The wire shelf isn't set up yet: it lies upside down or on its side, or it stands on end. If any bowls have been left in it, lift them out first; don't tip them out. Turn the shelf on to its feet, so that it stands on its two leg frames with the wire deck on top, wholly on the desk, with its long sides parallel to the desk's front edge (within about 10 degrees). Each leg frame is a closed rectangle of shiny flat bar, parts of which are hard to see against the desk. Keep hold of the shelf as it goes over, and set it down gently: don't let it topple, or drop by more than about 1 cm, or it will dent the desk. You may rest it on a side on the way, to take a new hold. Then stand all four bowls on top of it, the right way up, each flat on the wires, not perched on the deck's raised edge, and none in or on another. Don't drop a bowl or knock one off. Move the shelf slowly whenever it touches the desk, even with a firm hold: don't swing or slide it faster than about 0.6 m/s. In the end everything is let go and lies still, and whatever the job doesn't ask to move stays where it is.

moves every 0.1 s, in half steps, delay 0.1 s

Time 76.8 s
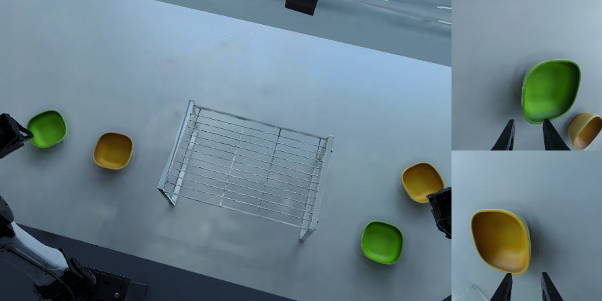C571 R619751304495591541536540416032 L381749341523593528582466546032

R523478501508494482500 L481482505515506509500
R520476505508496484500 L487482507512504507500
R518476506506496484500 L493482506512504507500
R516476504507498486500 L494482508512504507500
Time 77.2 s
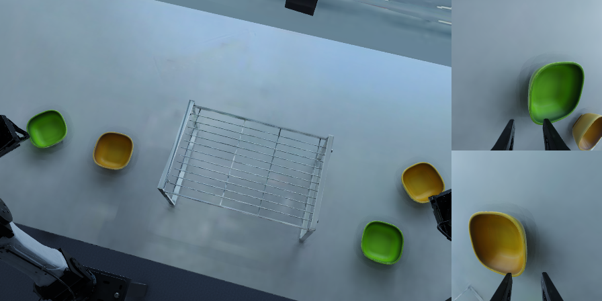C571 R620752303496591542538540417032 L379749341522593530583466545032

R516478504505498486500 L493482506512504505500
R514480505505498488500 L494480508512504505500
R509488504502498491500 L493480506510502506500
R504496501 L495484503507502504500
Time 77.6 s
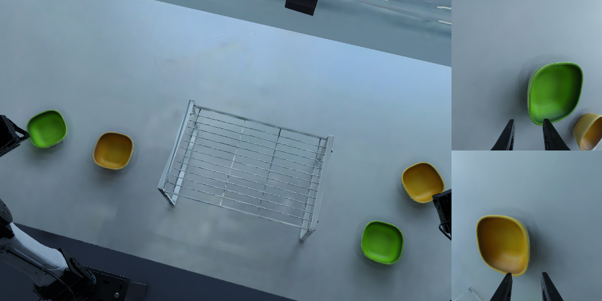C571 R622749304500590544541540418032 L379748341521592532584466543032

L497490503
hold
hold
hold
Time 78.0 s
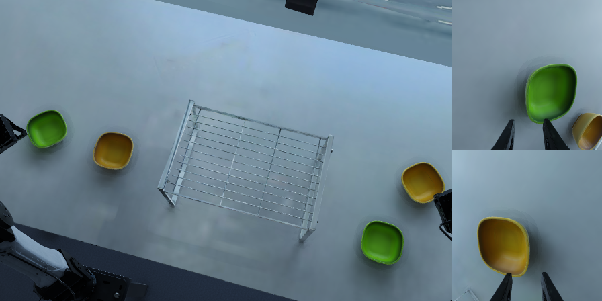C571 R622749304502590544542540418032 L378746342520592534585466541032

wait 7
R500520508 L506522507
R499538515 L510542516
R501554520500502502500 L514558521
R500566525 L518568522
R500564525 L517558520
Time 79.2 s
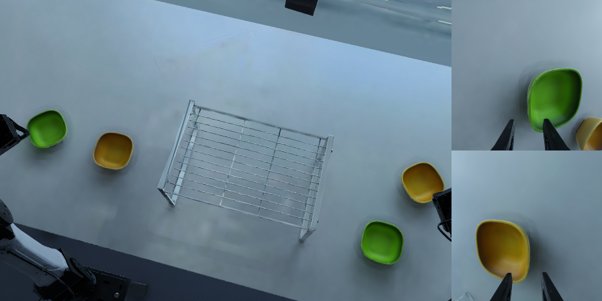C571 R623751305502589545542540419032 L379750343520592535585466541032

R501552522 L511544520
R504534516 L504528516
R502524510 L502520510
R500522506 L505518503
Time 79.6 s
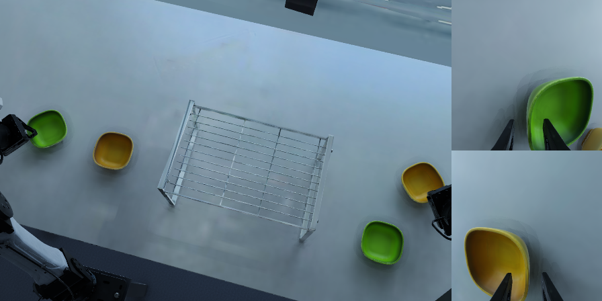C571 R623756308502589545542540419032 L380755346520591535585466540032

R497524503497504505500 L506516500
R496524501495504505500 L508516498
R496524501495502505500 L508516498
R496520501497502505500 L506516499
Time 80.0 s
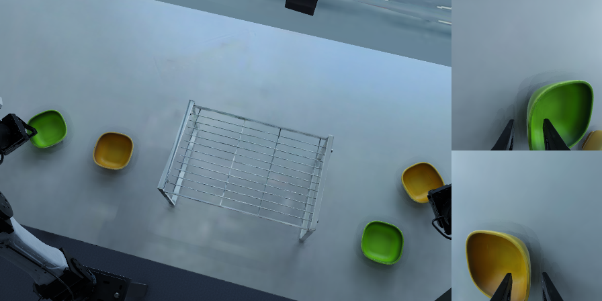C571 R623757308502589546542541419032 L380756346520591536585466540032

R498512500 L503512497
R500502502500500500467 L500506498498498500467
R500500502500500500467 L498500499500498502467
R498500500500500500487 L498498500500500502488
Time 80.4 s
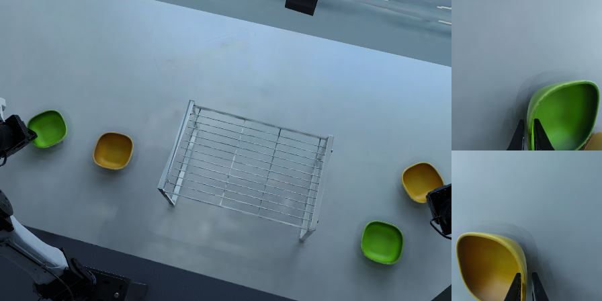C571 R623759308502589545540540418007 L381758346520592534584466542007

hold
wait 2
R498468499 L500462500
R498432499 L502428500
R467400506500490500498 L536398497500506502498
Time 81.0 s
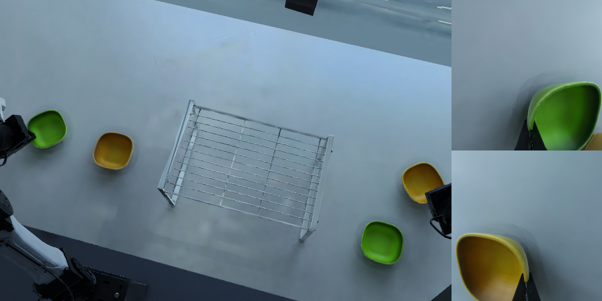C571 R623759308501590544540540417002 L381757346520592533584466542002

R442368516503480497498 L570374499505514503498
R425370521505476497498 L565396498506512500498
R421390515504474499498 L540432496504506499498
R425416506500476500498 L511470495
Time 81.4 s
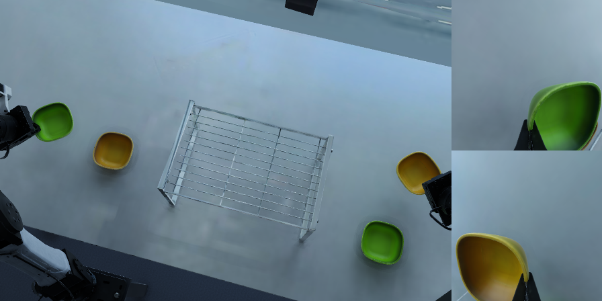C571 R614744312498590544547540422002 L390744346521592534588468535002

R446442499499482502498 L499484494
R445438503500480500498 L498484499
R444426508504478499498 L496484499
R434412514508476498498 L496482501
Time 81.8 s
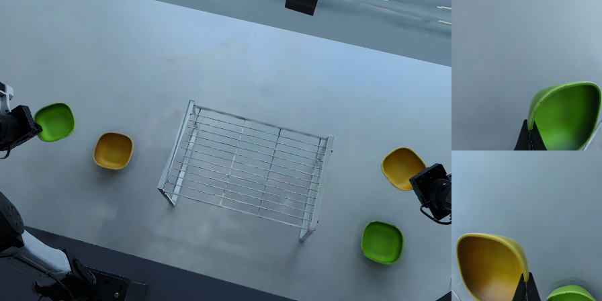C571 R604739312492591540554538425002 L391743345521592532587467536002

R447420511510480498498 L497484505
R447422509508480498498 L499486504
R442422506506478499498 L501490504
R434418510506476499498 L503492503
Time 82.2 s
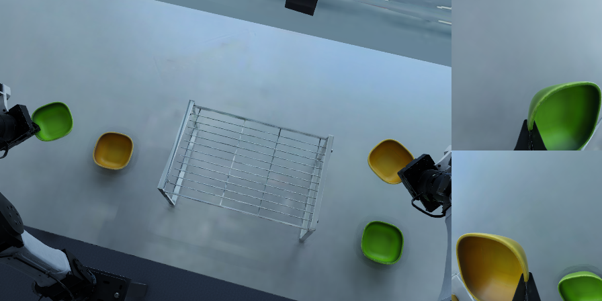C571 R595731315489591540561538431002 L390742345521592532587467537002

R446428507508480498498 L501492504
R455438501506482499498 L500494502
R462444497504486501498 L500496502
R465442500506486500498
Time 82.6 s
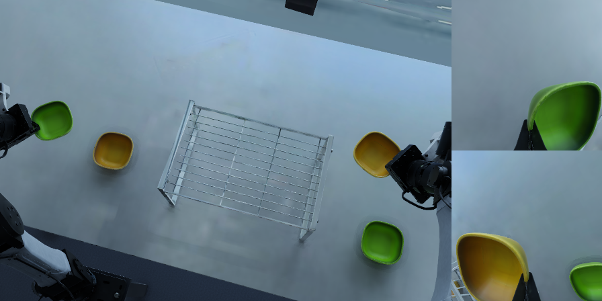C571 R586724317485591539567538437002 L390741345521592533587467536002

R466444502506486500498
R471454501506488500498
R477460499504488501498
R479464499504490501498
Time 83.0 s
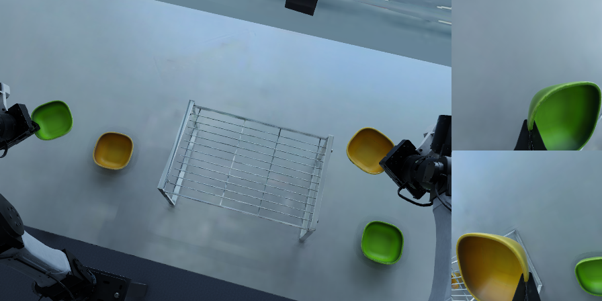C571 R581719318484591539570539440002 L391741346522592534587466536002

R482464500504490501498
R480468503504490501498
R480470503504490501498
R484476504504492501498
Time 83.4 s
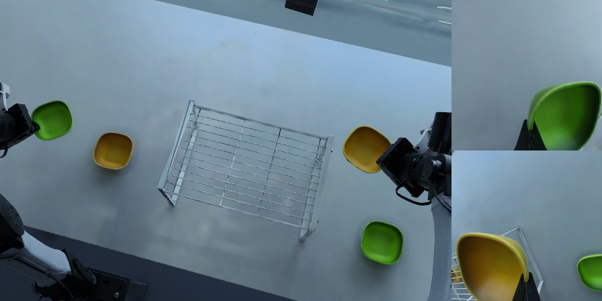C571 R579716318483590539572539442002 L391741346522592534587466536002

R490480502504494501498
R494484501504494501498
R497484503504494501498
R497484503504494501498
R497484503504496501498
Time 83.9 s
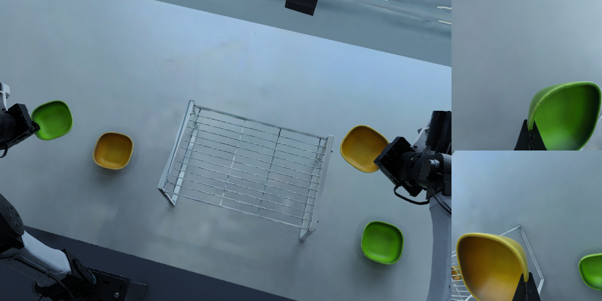C571 R578716318482590539573539444002 L391741346522592534587466536002

R499484502
R498490500
R500494500
hold
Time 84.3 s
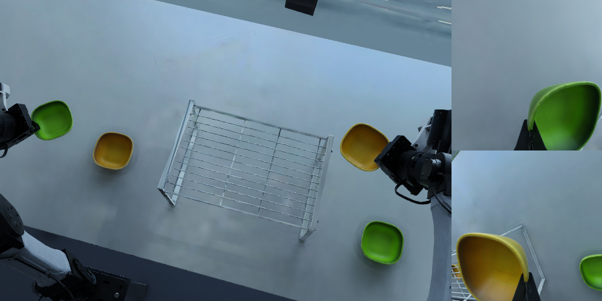C571 R577714319481590540574540445002 L391741346522592534587466536002

hold
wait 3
R486490503500496500498 L526488498500506500498
R472484505500490500498 L553474497500510500498
R469484508500490500498 L558468494498512500498
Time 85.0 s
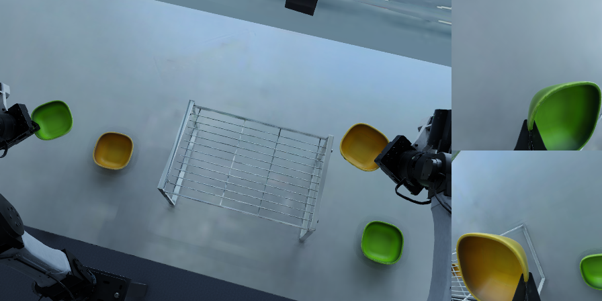C571 R577713319481589540574540446002 L391741346522592534587466536002

R459490508498488500498 L576462490498514499498
R454496507494486501498 L577464485496512499498
R451494508494484500498 L583462484494512500498
R460496506494488500498 L566470486494510500498
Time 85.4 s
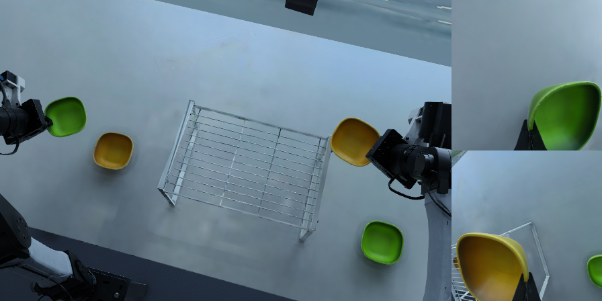C571 R570709321478589540578541452002 L402734346524591534590466528002

R458500504494486500498 L564470484494510500498
R455504503494486500498 L563468487494510501498
R446506507494484500498 L573460486494512501498
R456506505496486499498 L563464489497510503498
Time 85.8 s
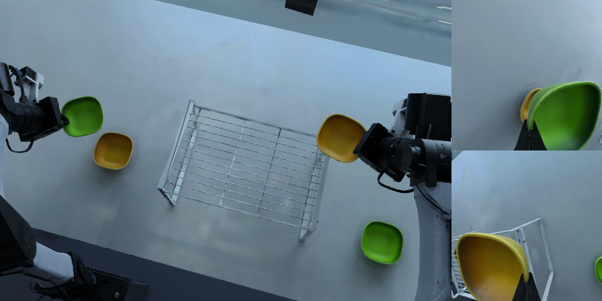C571 R563707322475589538581540458002 L413729344527591530591465522002

R456508507496486499498 L561462489497508503498
R457510509496486499498 L561464487495508503498
R448510513496484499498 L569460487495510503498
R457512509496486499498 L559468488497508503498
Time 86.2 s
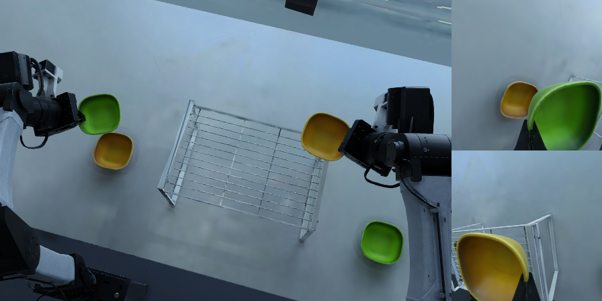C571 R555706324473589536585540465002 L424723344530591529593465515002

R457514509496486499498 L558466486497508503498
R456516507496486499498 L558466486495508503498
R447516511496484501498 L569458487495510505498
R457518509496486501498 L557468488495508505498
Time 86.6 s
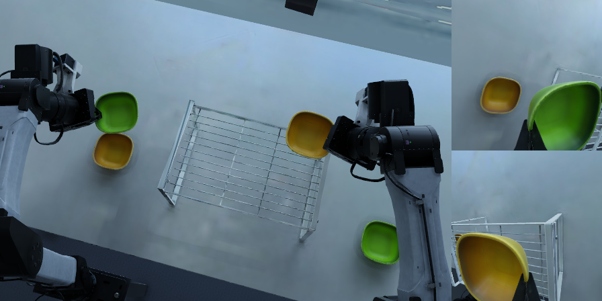C571 R548707325470590533587540471002 L435717342532591527593465508002

R468528506496490501498 L556474486493508504498
R479538505498492499498 L556480486491508504498
R479548505498492499498 L567474489493510506498
R481546505498494499498 L558486492493508506498
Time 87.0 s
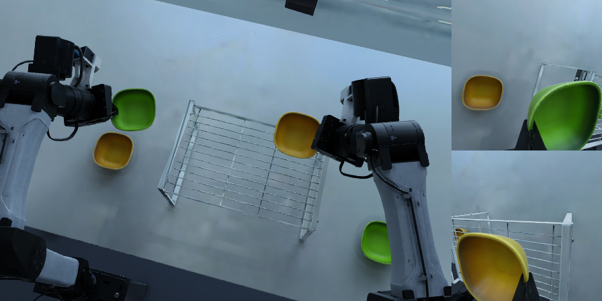C571 R543709326468590530588540476002 L446709341534590526594465501002

R487540507 L558498492489508507498
R494536508 L562506491489508507498
R497540505 L575504494489512507498
R499532502 L562508493491510506498
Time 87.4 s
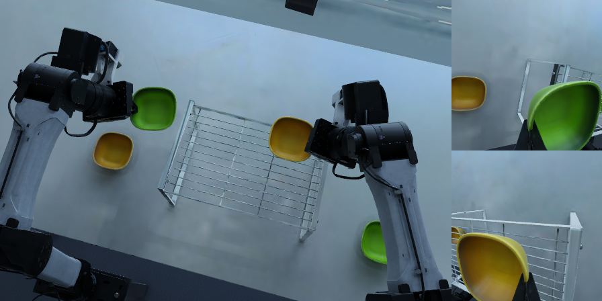C571 R541715326468590528589539477002 L457705340536591523593465494002

R497522505 L561510495493510506498
R497516505 L565516494494510508498
R499518502 L578518497494512508498
R498516499 L567518498494510508498
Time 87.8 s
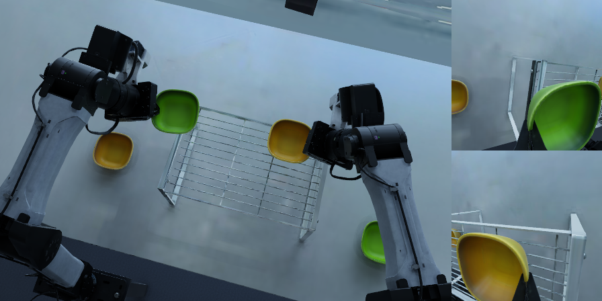C571 R541719327468590528589539476002 L469704338537591519593465487002

R498506499 L564522499494508508498
L565522498496508507498
L576522500496512507498
R499500496 L565522498496510507498
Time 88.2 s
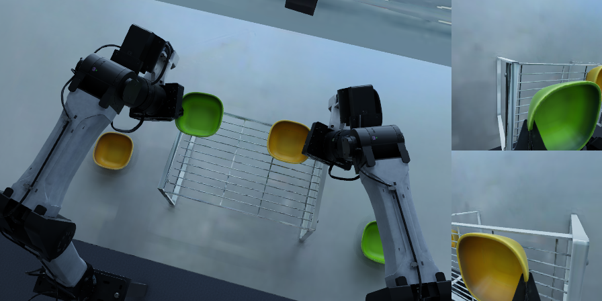C571 R541721327468590528589539477002 L481704337538591516592465481002

R499500494 L546542501496506507498
R499498496 L525556500496502509498
R499498496 L517564504498502509498
L516562508500502506498
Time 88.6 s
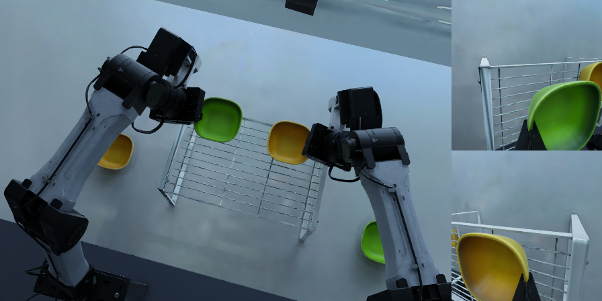C571 R541721327468590529589539477002 L488707336538592512591465476002

L519552510
L515544511
L513538509
L510538508
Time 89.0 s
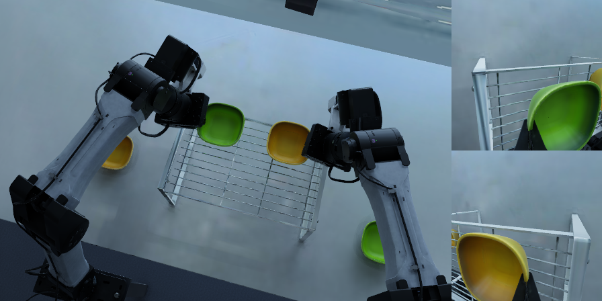C571 R541721327468590529589539477002 L490713336538592511591466476002

L508534506
L505534505
L505532505
L505524503
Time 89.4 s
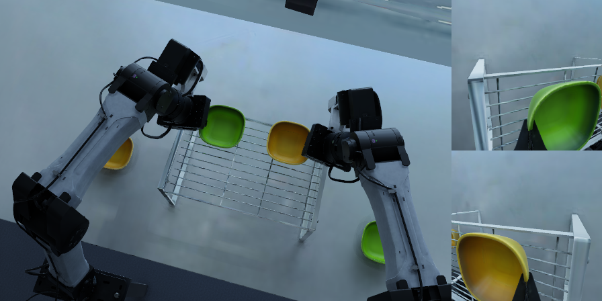C571 R541721327468590529589539477002 L490717336538592511591466476002

L505514503
L503512503
L502512501
L502512500
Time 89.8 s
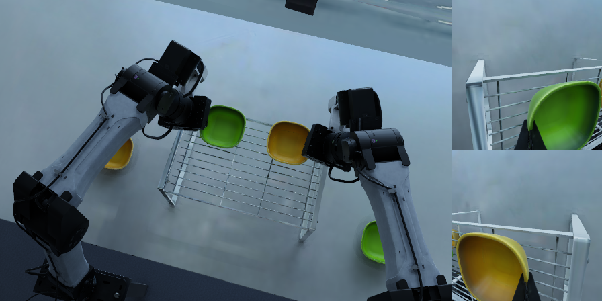C571 R541721327468590529589539477002 L490718337538592511591465476002

L502512500
L502510500
L500506502
L499504502
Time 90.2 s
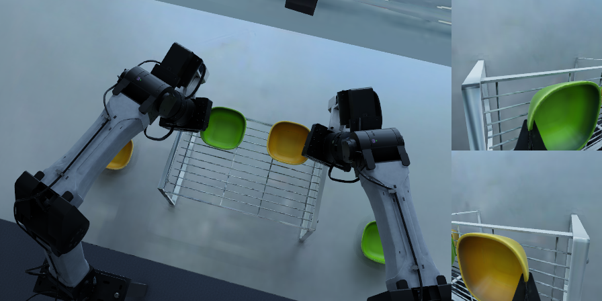C571 R541721327468590529589539477002 L491719336537592512591467475002

hold
hold
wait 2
R500500500500500500523 L500502498499500502523
R500500500500500500523 L500502498498500500523
